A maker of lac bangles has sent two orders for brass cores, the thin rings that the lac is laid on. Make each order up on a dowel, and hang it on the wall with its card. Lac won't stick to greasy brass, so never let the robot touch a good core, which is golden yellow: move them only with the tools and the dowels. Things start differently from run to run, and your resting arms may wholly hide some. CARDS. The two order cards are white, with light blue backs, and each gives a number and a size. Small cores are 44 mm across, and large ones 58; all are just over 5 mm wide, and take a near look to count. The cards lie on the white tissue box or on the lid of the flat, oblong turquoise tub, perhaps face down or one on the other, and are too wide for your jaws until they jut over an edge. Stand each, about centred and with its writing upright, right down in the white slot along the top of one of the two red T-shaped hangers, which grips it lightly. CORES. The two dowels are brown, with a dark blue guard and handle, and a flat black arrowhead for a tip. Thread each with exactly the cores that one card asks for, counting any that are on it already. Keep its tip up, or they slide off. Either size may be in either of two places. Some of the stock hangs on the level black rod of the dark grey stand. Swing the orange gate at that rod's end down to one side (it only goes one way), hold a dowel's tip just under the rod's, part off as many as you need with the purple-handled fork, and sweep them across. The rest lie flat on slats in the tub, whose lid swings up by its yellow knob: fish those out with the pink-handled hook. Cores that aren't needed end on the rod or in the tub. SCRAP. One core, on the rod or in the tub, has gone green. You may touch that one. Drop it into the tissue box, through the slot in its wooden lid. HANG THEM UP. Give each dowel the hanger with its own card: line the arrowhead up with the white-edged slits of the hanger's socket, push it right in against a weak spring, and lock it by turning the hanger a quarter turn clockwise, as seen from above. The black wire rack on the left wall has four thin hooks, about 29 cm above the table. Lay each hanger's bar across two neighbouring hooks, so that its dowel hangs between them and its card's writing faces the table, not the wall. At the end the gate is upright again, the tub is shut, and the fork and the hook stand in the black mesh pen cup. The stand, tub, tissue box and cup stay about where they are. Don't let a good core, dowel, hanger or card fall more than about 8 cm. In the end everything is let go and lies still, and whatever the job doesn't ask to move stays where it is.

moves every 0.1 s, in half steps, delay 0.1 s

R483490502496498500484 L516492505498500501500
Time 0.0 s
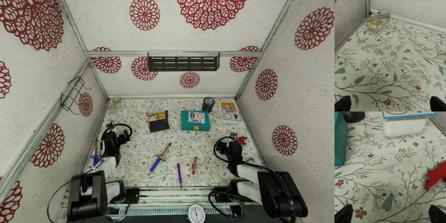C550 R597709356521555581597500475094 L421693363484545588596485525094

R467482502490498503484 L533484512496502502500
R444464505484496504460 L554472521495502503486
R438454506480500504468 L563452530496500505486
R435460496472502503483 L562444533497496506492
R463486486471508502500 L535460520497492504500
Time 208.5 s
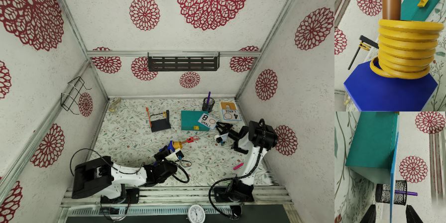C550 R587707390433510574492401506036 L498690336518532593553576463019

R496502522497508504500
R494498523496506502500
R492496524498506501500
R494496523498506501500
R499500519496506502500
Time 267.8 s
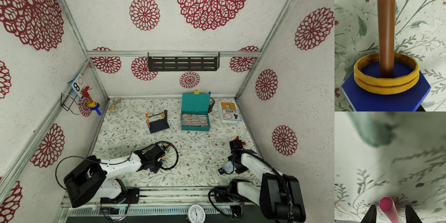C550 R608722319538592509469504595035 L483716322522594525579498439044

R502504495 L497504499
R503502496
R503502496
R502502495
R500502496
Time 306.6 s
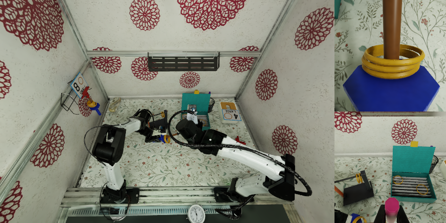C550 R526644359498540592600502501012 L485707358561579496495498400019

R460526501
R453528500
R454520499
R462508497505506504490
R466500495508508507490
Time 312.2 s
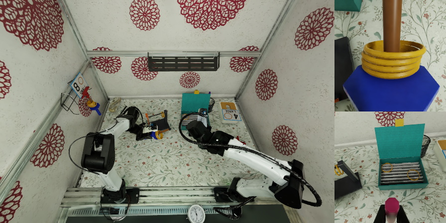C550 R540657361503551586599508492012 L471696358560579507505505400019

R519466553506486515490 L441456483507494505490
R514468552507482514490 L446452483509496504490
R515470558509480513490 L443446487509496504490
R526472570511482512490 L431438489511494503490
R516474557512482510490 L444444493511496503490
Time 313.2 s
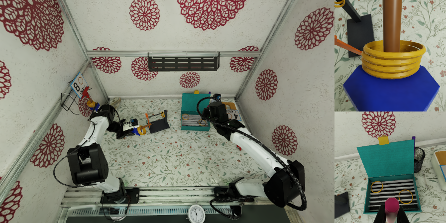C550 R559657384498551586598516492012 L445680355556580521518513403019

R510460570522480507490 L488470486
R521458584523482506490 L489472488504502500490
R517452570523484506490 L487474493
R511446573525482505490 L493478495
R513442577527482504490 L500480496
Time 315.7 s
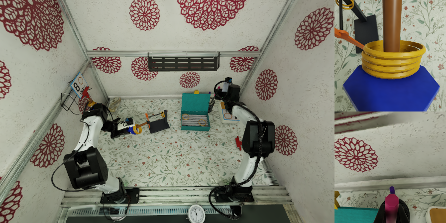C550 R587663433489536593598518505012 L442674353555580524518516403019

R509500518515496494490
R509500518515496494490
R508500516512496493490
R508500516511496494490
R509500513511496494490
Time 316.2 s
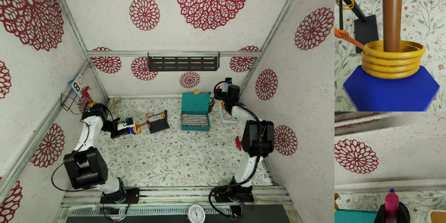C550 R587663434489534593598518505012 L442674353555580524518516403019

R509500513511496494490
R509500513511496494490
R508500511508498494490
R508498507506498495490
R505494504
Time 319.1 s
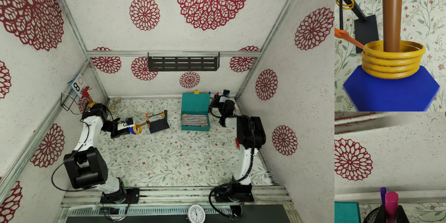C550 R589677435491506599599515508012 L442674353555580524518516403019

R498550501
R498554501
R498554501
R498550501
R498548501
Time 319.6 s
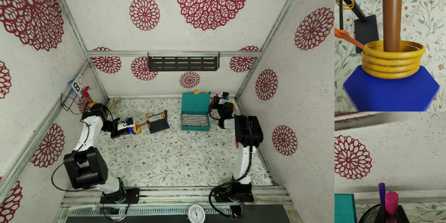C550 R589681436491503600599514508012 L442674353555580524518516403019

R497550499
R497548499
R499546498
R497544499
R497540499
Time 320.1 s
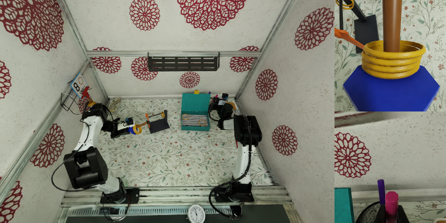C550 R589683436491502600599514508012 L442674353555580524518516403019

R497540499
R497538499
R497538499
R497540499
R499536498
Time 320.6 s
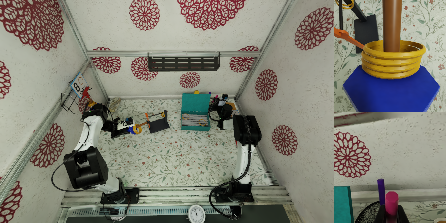C550 R589685436491502600599514508012 L442674353555580524518516403019

R499522498
hold
R501494502
R501494502
R501496502
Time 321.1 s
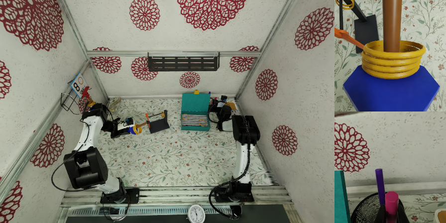C550 R589689435492505600599515507012 L442674353555580524518516403019

R501496502
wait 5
R500496500502500499521
R501496502502500499521
R501496502502500499517
hold
hold
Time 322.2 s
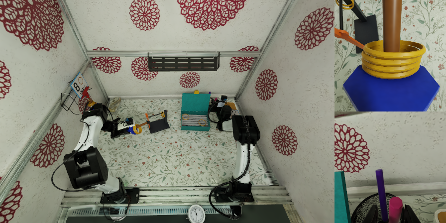C550 R589689435492504600599515507032 L442674353555580524518516403019

hold
R501490493
R501482486
R503460467
R503438451
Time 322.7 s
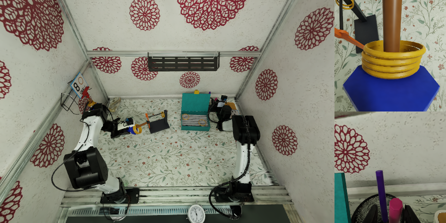C550 R589689435492505600599515507032 L442674353555580524518516403019

R503420446
R501414454
R500446470
R500484479
R486492487484500499511
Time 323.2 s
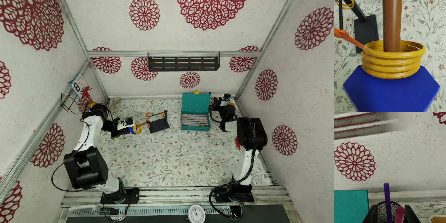C550 R589676428492500600599515508032 L442674353555580524518516403019

R472480490476502497511
R442448492465504494518
R417418496457504491512
R409422498452506487507
R421452492445508486500
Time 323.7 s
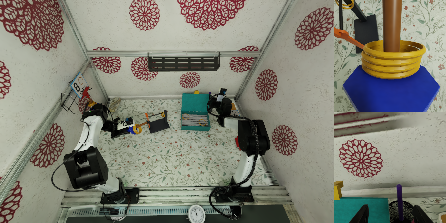C550 R578667430491514599599515507054 L442674353555580524518516403019

R453504484445510486500
R460540480438512485500
R459546479438512485500
R459536483446510488500
R458544481451508488500
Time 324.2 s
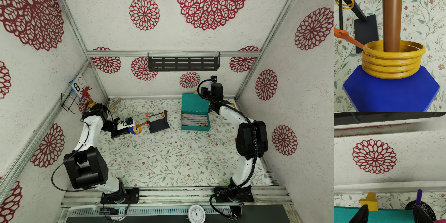C550 R564656432495536593600509502054 L442674353555580524518516403019

R473562478453508488500
R483564480456510489500
R487554480464508492500
R490540481471508493500
R490530481474506493500
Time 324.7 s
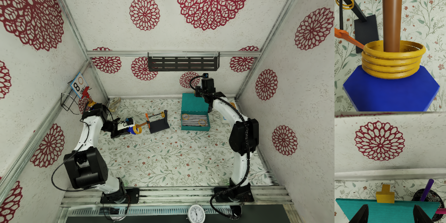C550 R555661432499554584600504498054 L442674353555580524518516403019

R493524483479506495500
R494522485482506496500
R493524483481504494500
R491522487481504494500
R493520488485504497500
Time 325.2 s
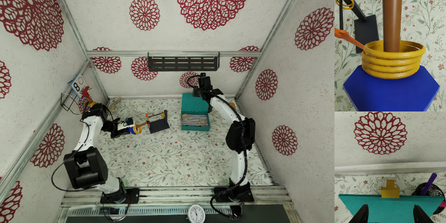C550 R553661431501559581600503497054 L442674353555580524518516403019

R500522487486504496500
R505522484489504497500
R507518487491504496500
R506514490492502497500
R504514491492502497500
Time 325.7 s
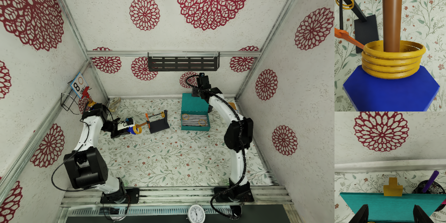C550 R552662431502562579600502496054 L442674353555580524518516403019

R503512492495502498500
R502508495
R501504497
R499504498
R499504498
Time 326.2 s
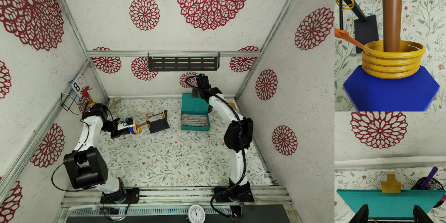C550 R553663430503563577600501495054 L442674353555580524518516403019

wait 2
R500510509
R500516518
R502528533
R504528541
R504518541
R503504537
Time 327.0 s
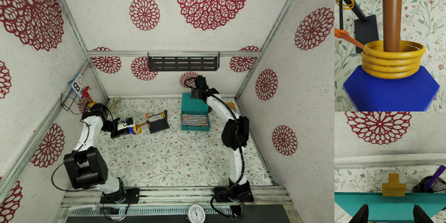C550 R552670433504566575600499495054 L442674353555580524518516403019

R504492534508498503500
R507488530508498503500
R508490528506498503500
R508494528505498502500
R506498529
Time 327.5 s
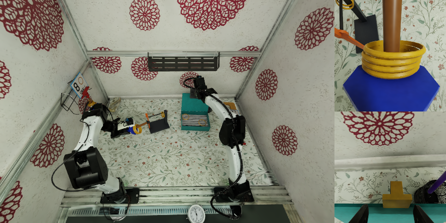C550 R551673437504566575600500495054 L442674353555580524518516403019

R507500526
R506498520
R507496514
R508492511
R507492510
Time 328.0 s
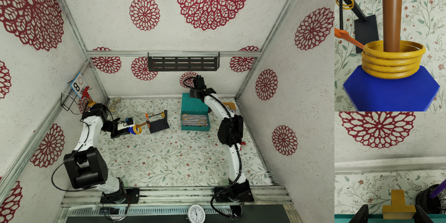C550 R551674439504565576600500494054 L442674353555580524518516403019

R507492510
R507492510
R506494508
R503496505
hold
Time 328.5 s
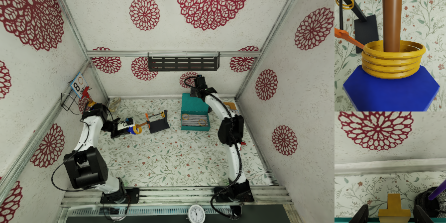C550 R552673440504564577600500495054 L442674353555580524518516403019

R496500502
hold
hold
hold
R498500501500500500475
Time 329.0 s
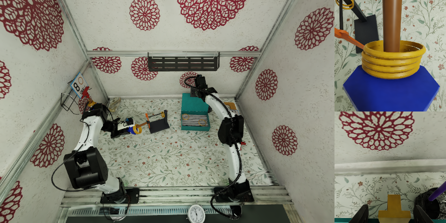C550 R552673441503564577600500496054 L442674353555580524518516403019

R498500501500500500475
R500498500500500500486
R496498497
R496498497
R496500497
R498492479498500501506
R501484459
R502482431494502501500
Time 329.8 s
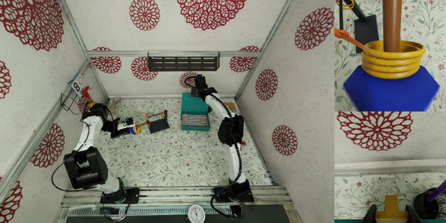C550 R553673441504564577600500495034 L442674353555580524518516403019

R504478405489502501500
R502482406487502500500
R502490402485504501500
R502498397485504501500
R502500404485504501500
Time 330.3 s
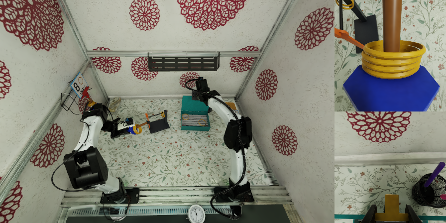C550 R552670429503565576600500496034 L442674353555580524518516403019

R500510398485504501500
R500518398485504501500
R501520402485502501500
R501530402482502500500
R501538402482502500500
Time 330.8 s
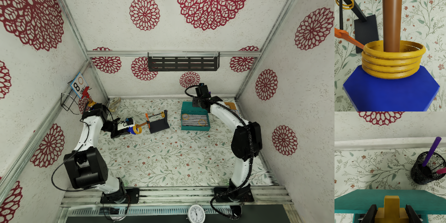C550 R552672414503569572600500496034 L442674353555580524518516403019

R500538410485502501500
R500550410482502500500
R501558411484502499500
R501556420485502501500
R501568420482502500500
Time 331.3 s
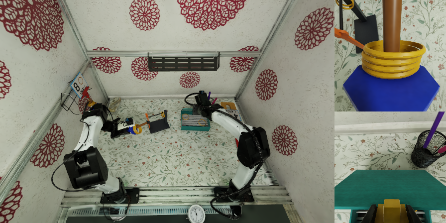C550 R551679401503573569600500496034 L442674353555580524518516403019

R501574425482502500500
R502572431484502499500
R502582436482502500500
R502580444485502501500
R502562456487502500500
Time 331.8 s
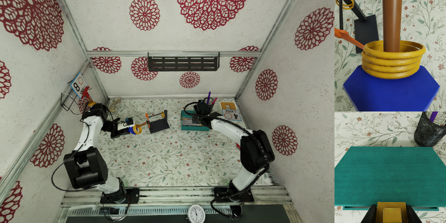C550 R551690391503577564600500496034 L442674353555580524518516403019

R501558463489502501500
R502554470491502500500
R501560468489502501500
R503558471489502501500
R502556474488502499500
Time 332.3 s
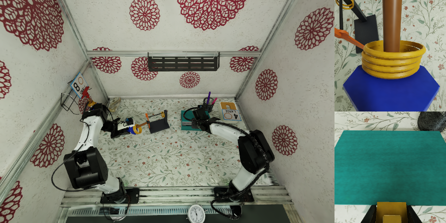C550 R551697388503578562600500496034 L442674353555580524518516403019

R503554476488502499500
R503552476488502499500
R502548478491502500500
R503542480491502500500
R501540481491502500500
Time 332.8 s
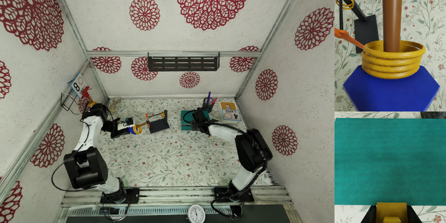C550 R551702386503580560600500496034 L442674353555580524518516403019

R501538481493502499500
R501534481494502501500
R502530483494502501500
R502524483494502501500
R502524483494502501500
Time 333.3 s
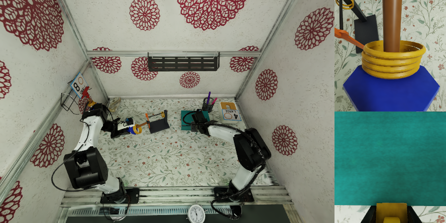C550 R551705386503581559600500496034 L442674353555580524518516403019

R502522483
R502522483
R503520485493502499500
R503516485493502499500
R503514485493502499500
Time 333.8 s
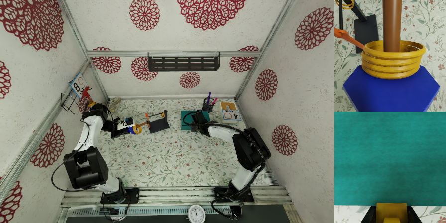C550 R551706385502581559600500496034 L442674353555580524518516403019

R503510485495502498500
R504510486495502498500
R504508486495502498500
R504508486495502498500
R504508486495502498500
